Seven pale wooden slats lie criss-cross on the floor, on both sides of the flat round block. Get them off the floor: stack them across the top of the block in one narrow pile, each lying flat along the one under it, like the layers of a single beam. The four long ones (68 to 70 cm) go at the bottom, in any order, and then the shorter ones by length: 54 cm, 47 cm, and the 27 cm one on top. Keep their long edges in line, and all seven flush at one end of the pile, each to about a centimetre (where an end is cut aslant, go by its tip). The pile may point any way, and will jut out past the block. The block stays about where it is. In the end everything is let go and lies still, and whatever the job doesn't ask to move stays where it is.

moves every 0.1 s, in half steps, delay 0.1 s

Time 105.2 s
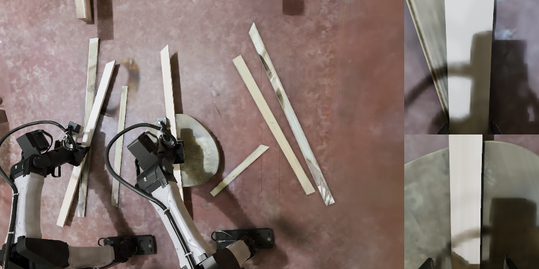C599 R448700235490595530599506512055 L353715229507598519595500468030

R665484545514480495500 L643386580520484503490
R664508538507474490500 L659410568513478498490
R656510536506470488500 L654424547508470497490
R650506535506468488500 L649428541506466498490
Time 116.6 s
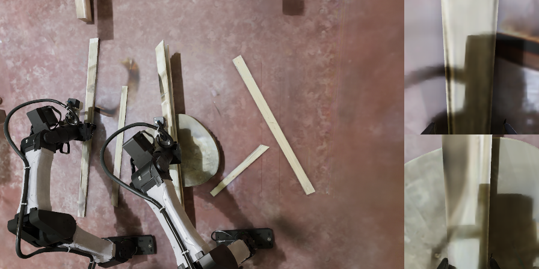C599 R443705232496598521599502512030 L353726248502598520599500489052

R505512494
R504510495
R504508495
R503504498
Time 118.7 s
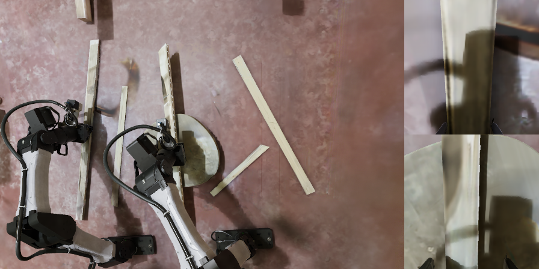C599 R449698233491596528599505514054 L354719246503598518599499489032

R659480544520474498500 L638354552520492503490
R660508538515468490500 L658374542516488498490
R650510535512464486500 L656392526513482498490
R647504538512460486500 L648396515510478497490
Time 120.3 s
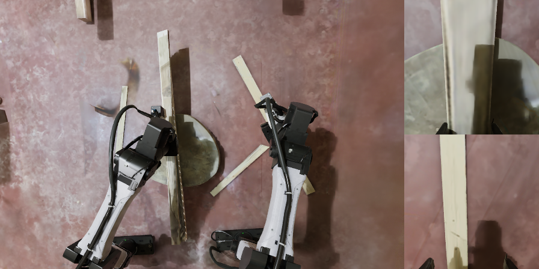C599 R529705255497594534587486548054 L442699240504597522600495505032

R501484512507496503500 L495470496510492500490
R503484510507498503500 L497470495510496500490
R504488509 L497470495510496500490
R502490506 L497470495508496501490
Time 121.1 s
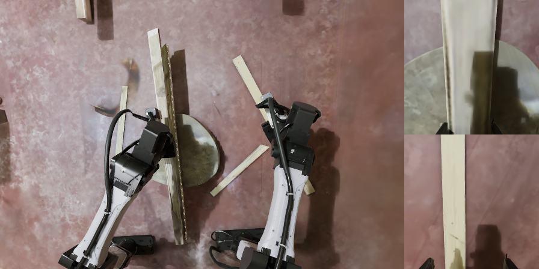C599 R529704257495593536586486549054 L440695240502596526599495509032

L502506499
L499506498
L499506498
L500504500
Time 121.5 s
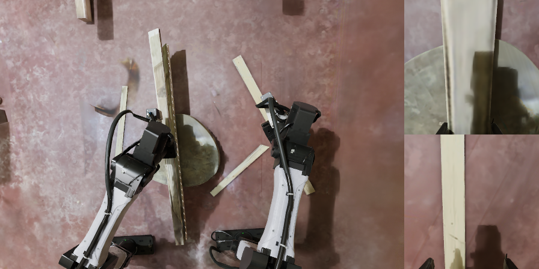C599 R529704257495593536586486549054 L441695239502596526600495509032

hold
hold
R499520498496500501500 L501516502497500502490
R498540494490500503500 L502528503492500503490
R495580486479500505500 L501542502489500505490
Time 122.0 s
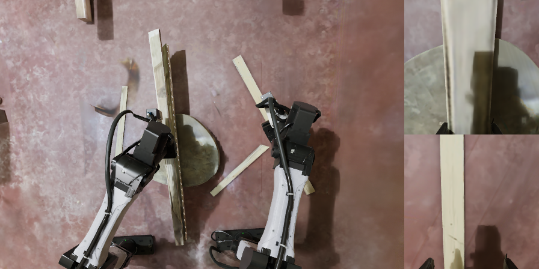C599 R529704257495593536586486549054 L441695239502596526600495509032

R492614479469500508500 L501556502487500506490
R493610476469500508500 L502556503487500506490
R491590477475500506500 L501548502489500505490
R493560480483500504500 L501534502491500504490
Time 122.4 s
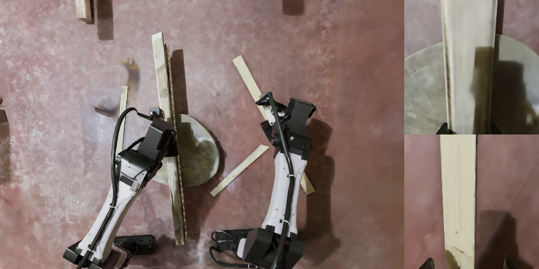C599 R529718255492597524586495550054 L441700239500598522600498509032

R494548482485500503500 L501526502494500502490
R493538483488500504500 L502520503
R494530485490500503500 L502520503
R495522486491500501500 L502520503
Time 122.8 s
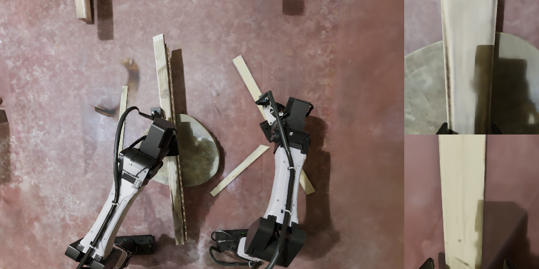C599 R529723254490598520586498550054 L441701239500598521600498509032

R496518488494500502500 L502520503
R496518488494500502500 L502516503
R496520488494500502500 L502508503
R495518489494500502500 L502500503
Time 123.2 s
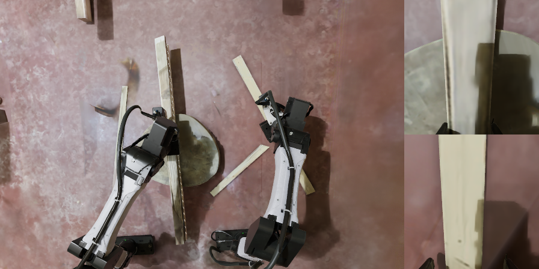C599 R529723254490598520586498550054 L440704239499598519600500509032

R495516489494500502500 L502496503
R496512491 L502496503
R497508492 L502496503
R497506492
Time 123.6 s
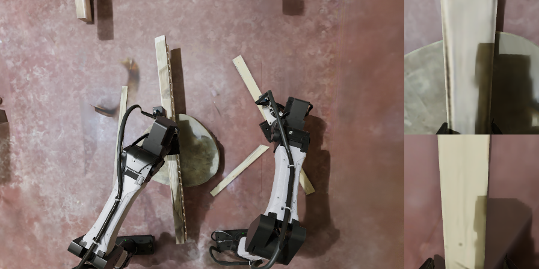C599 R528725254490598518586499550054 L441704239499598519600499509032

R497504492
R498504494
hold
hold
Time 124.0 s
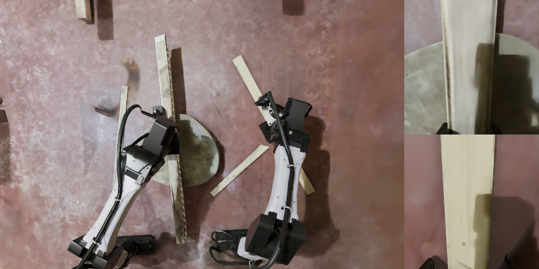C599 R528725253490598517586500550054 L441704240499598520600499509032

hold
hold
R500498500500500500461 L499500498498500501526
R500498500500500500461 L499500498500500500526
R500498500500500500482 L500502500501500502517
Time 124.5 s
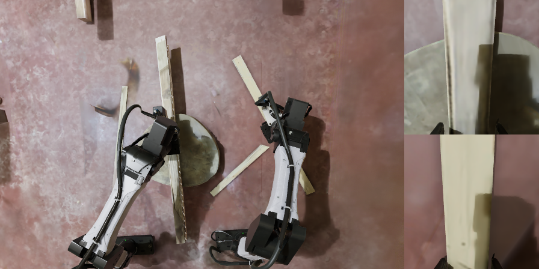C599 R528726252490598517586500550033 L441703239499598519600499509048

R500498500500500500484 L499504498
R500498500500500500484 L499504498
R501498502500500500484 L499504498
R501482504503500498490 L500486500504500499500
R500464507506500498490 L498468501508500497500
R495420511512502496490 L477440495517502493500
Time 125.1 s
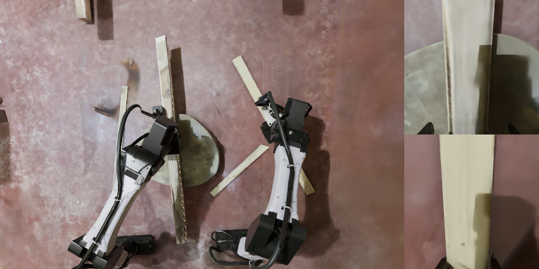C599 R528726252489598517586501550033 L441703240499598520600499509056

R489376515521502495490 L457410491527504490500
R448350520525508494490 L406422478527510493495
R405340528530514494490 L361450477526514499495
R365352517523518498490 L333498469516518506500
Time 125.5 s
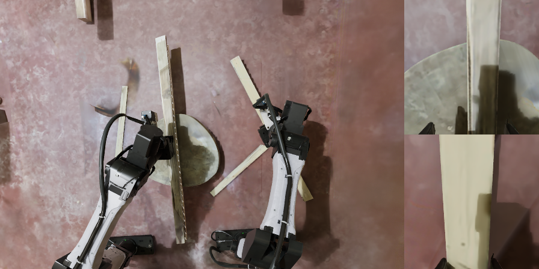C599 R523715250489598518587501549033 L434695239504595532599493507053

R357370506518526502490 L334528463511524512500
R362382493514532502490 L343536462508530514500
R367386486515536504490 L348532463507532517500
R363398477515538504490 L368520469509530516500
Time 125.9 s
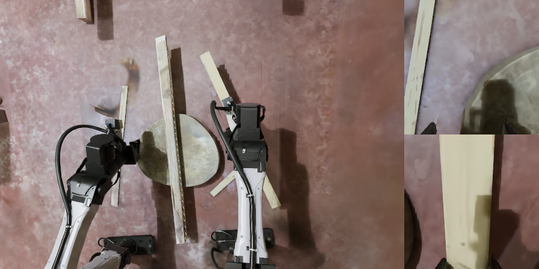C599 R497700247488597519590502544033 L404701235501592538600498504052

R360410469516538506490 L388514474508530514500
R360432452515540507490 L422508480505526511500
R363446443513540508490 L447502484504524509500
R373456426511540509490 L476494487505518504500
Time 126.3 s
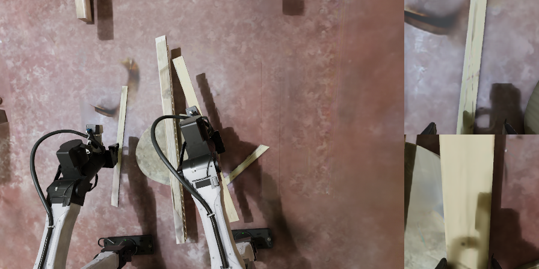C599 R471692239489597521594503534033 L385705232498592540600504496052

R382468410509540509490 L491490491504514502500
R406482410507538507490 L500486493506510501500
R424490417507534507490 L498486494504506499500
R459500453509528506490 L498486494504504499500
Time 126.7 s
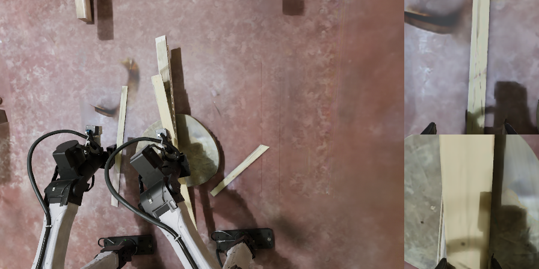C599 R449692222489597520597506523033 L384706232498592540599506490052

R478504483511522505490 L498486494504504499500
R496494505512516504490 L498488494
R501484509514510502490 L499494496
R501478509514506502490
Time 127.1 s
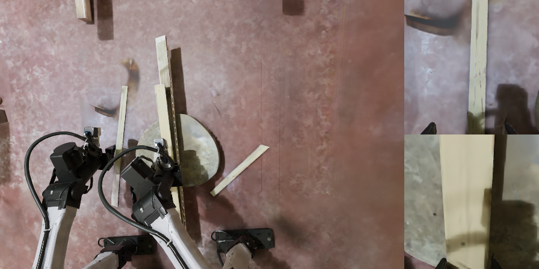C599 R445696217490597520599507514033 L383704231499591542599506489052

R500476507513504501490
R499474508513502501490
R499474508514502502490
R499476508512502504490
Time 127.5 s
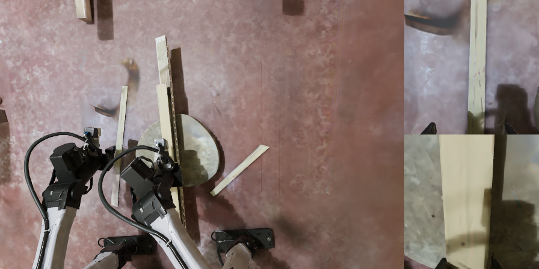C599 R445696217491597522599506513033 L384704231499591542599506488052

R502480506508502501490
R502492503
hold
hold
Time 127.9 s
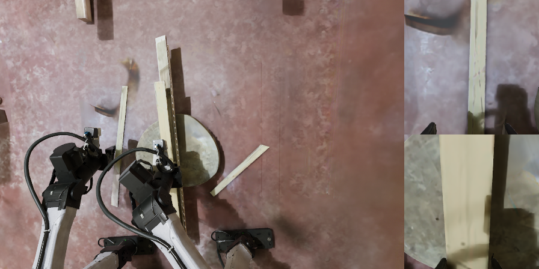C599 R445693218490596527599507512033 L384704231499591542599506488052

hold
hold
R498514501495500496490 L500522497494500499493
R498526501491500494490 L499542496489500498493
R497538502489500491490 L501580487475500496500
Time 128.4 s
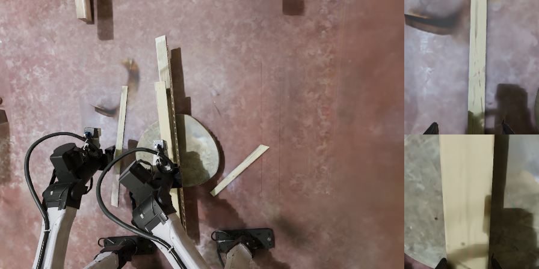C599 R446693218491596526599506512033 L384704231499591541599506488047

R496546505487500489490 L500616480465500496500
R496540505490500493490 L504616478465500496500
R496530505492500496490 L504592478472500495500
R496518505 L503564483480500497500
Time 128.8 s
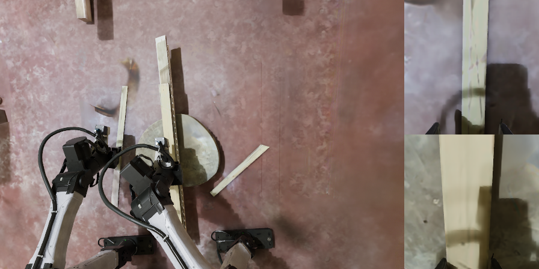C599 R446699217496598521599501512033 L384719227501596526599502488046

R496514505 L502552486483500497500
R496512505 L503542490486500498500
R496512505 L503532493490500497500
R496512505 L502522496493500497500
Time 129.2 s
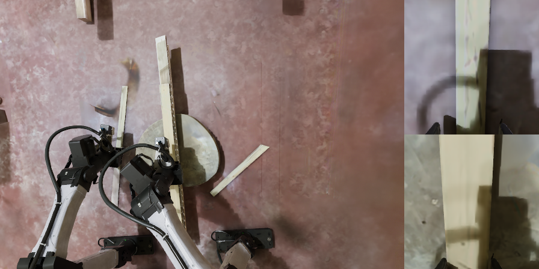C599 R446700217497598520599501512033 L384723226502597522599501488046

R496508505 L502520496494500499500
R495502503 L502518496494500499500
R497498502 L502520496494500499500
L502516496
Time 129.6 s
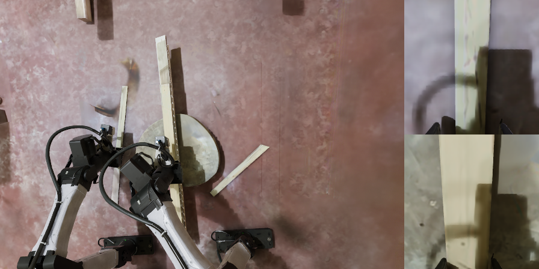C599 R446701218497598519599500512032 L384724226502598521599500488046

L502510499
L500504500
hold
hold
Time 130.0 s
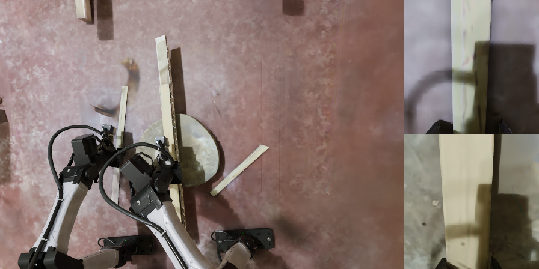C599 R445701217497598519599501512032 L384726226502598520599500488046

hold
R500500500502498499525 L501500502500500500465
R500500500502498499525 L501500502500500500465
R500500500499500498517 L501498502500500500483
L501498502500500500484
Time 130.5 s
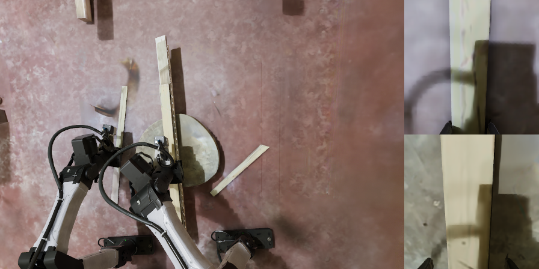C599 R445701218496598519599502512056 L384726226502598519599500488027

L500498503500500500484
R505504497
R505482497504500502500 L501482504503500500490
R503462498507500507500 L499466508506500501490
R527438493517512517500 L501424512514500502490
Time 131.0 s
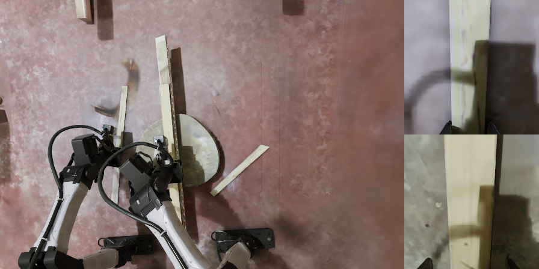C599 R445700218496598519599502512057 L384726225503598519599500488027

R552412490526522526500 L502382516522500504490
R596436486527544527492 L520338510527498503490
R625480489520560525492 L537312508528496502490
R646530487510572517495 L566318492522494499490
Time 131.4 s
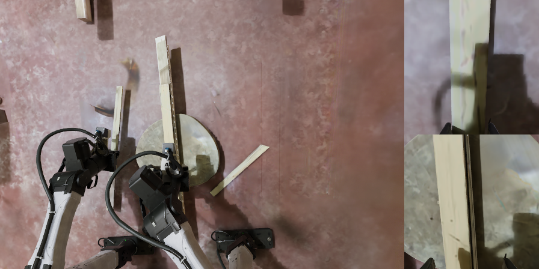C599 R455690217486593534599516498049 L386709224502597523599500489027

R650548489506576513500 L585336481516490498490
R649546492509576513500 L610380471512484496490
R650542496514576512500 L627414464514478495490
R641536498514570510500 L640446455510474493490
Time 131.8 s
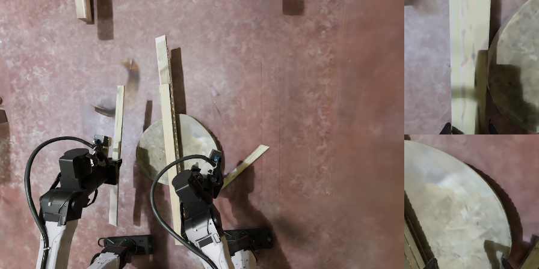C599 R479698216494590542589524461048 L405690219505597526599498489027

R630534496512562506500 L642462451507470493490
R597528495508546504500 L638472449505466494490
R571522493506534501500 L636476450504464492490
R540512494504520499500 L615490462505466494490
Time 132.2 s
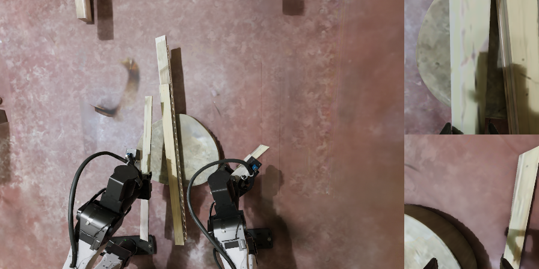C599 R496702217503588547574529440048 L432688209507597525600495495027

R523508491503512500500 L598510472502468496490
R514504492504508499500 L552526487501474502490
R511504492504508499500 L525528504504480502490
R511504492502506499500 L503512510507486503490
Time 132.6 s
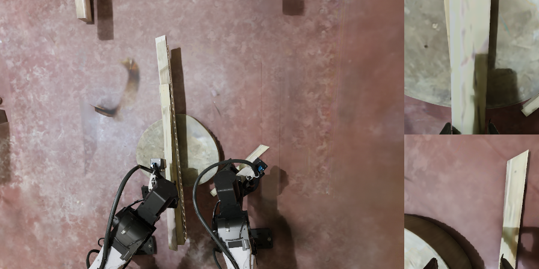C599 R497703217504588547572530438048 L444692205506597523600493504027

R511504492502506499500 L494506502503492505490
R510502493 L490506497502494506490
R507502495 L490504497502496506490
R504502499 L492504496502498506490
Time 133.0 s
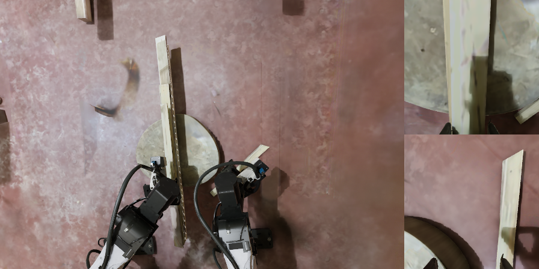C599 R498703216505588548571530437048 L445693206506597525599492508027

L492504496502498506490
L493504497502498506490
L496502498
hold
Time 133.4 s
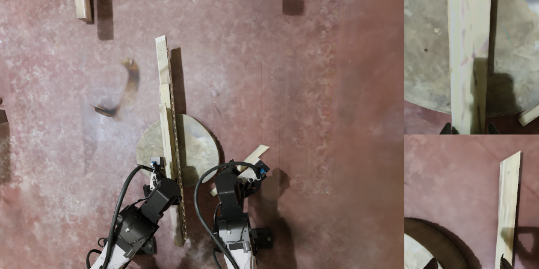C599 R499703216506587548571530436048 L444693206504597526599494509027

hold
hold
hold
hold
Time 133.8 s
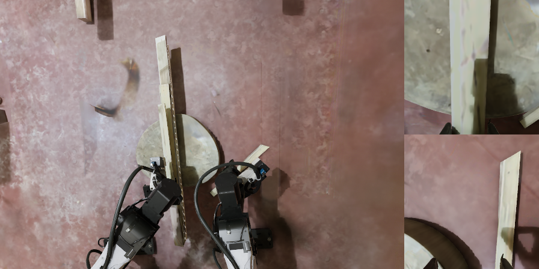C599 R499703216506587548571530436048 L444693206503597526599495509027

R502520496492500499494 L500508497497502502490
R504538492483500497494 L502518496492502503490
R506572484468500493500 L502526496489502505490
R507594475457500491500 L502532496487500506490
R506586474460500492500 L504526499491500504490
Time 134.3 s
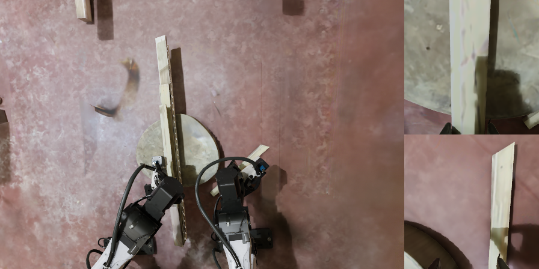C599 R500712214509593536571519432043 L444697205499598522600499509027

R504568475468500493500 L506518501494500502490
R503544480479498495500 L506508501
R503534483483498497500 L506502501
R502528486486498498500 L507500503
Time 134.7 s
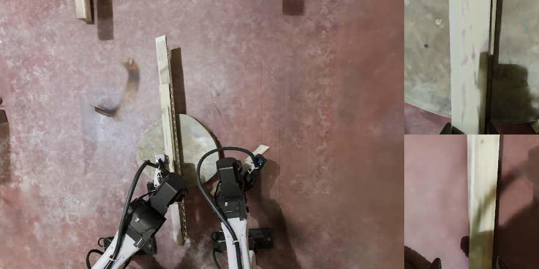C599 R500721211511597523571508430043 L444699205497598519600501509027

R502526486486500498500 L507500503
R502526486486498498500 L507500503
R502526486486498498500 L507498503
R502520489489498498500 L507498503
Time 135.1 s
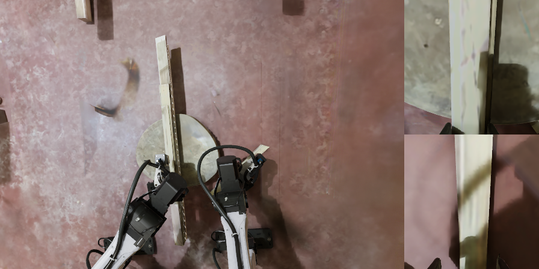C599 R501724209512598517571504430043 L444700205497598519600501509027

R500514490492498499500 L507496503
R500508493 L507496503
R499508496 L507496503
R499508496 L504496502
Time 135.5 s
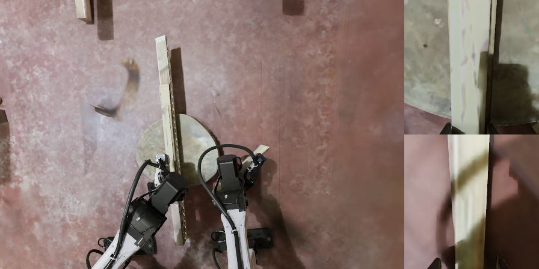C599 R501725209513598516571502430043 L444700205497598519600501510027

R499506496 L503496500
R499504496 L503496500
hold
hold
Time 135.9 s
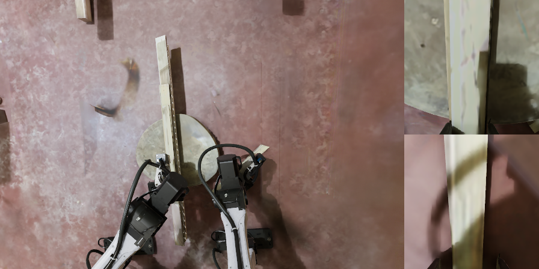C599 R501725209513598515571501430043 L444699205498598519600500510027

hold
hold
hold
hold
R498498501500500500466 L498500501501502502525
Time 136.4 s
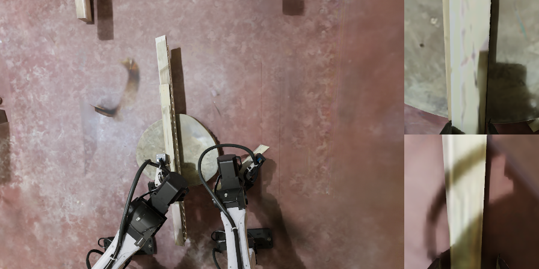C599 R501726208513598514571500430043 L445699205499598519600500510027

R498498501500500500466 L498500501501502502525
R500498503502500499485 L498500501501500502517
R500498503502500499486
R500498503502500499486
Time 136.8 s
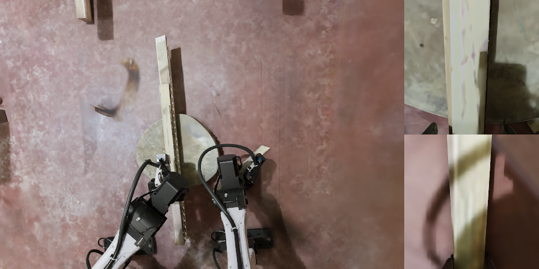C599 R501726208513598514571500430023 L445699205498598519600500509050

hold
R500480507506502501490 L498482501505500497500
R499462513511502502490 L498462501510500493500
R495416521525500504490 L474430499520500486500
R490372531537500508490 L452398498529500479500
R483334522537496508490 L397412493528500485500
R476320505529492506490 L349454492520500493500
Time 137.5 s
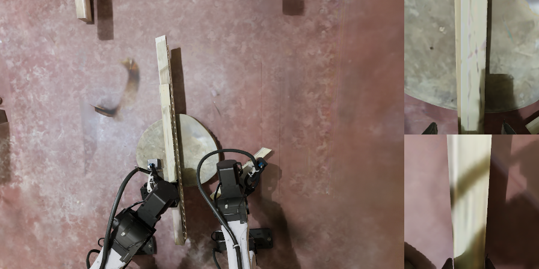C599 R501711208512597522572507430023 L439686205507595532599490509050

R449334480519476506490 L328500490506502505500
R425350467517466507490 L331518487501508512500
R394400455515452507490 L339520487499512513500
R376440451513444508490 L340516486498516514500
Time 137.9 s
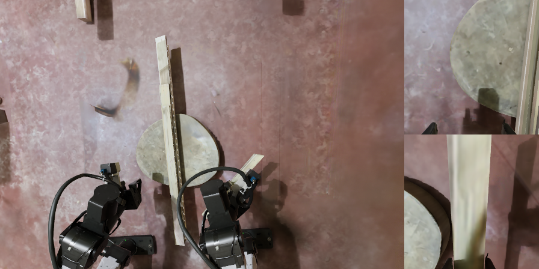C599 R490687201505596528584511446023 L408685205500594535599494516050

R369472444507440507490 L360514489496518512500
R371482440505440507490 L379514488495518511500
R369484441503442505490 L417516488495518506500
R367488440501442504490 L445516488495518503500
